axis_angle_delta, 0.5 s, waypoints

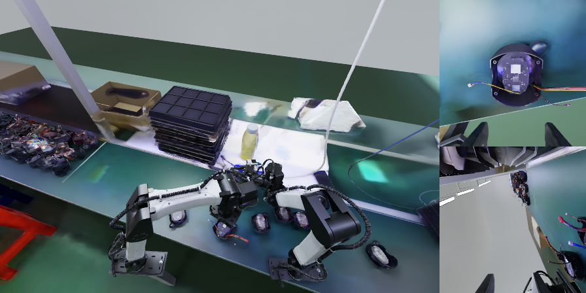R 332 -56 176, 33 94 -7, -19 -1 -98, 32. L 134 -24 134, -1 1 -100, -53 -85 0, 48. Camera -118 -3 831, 68 1 -73, 4 -100 2

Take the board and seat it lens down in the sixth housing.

done
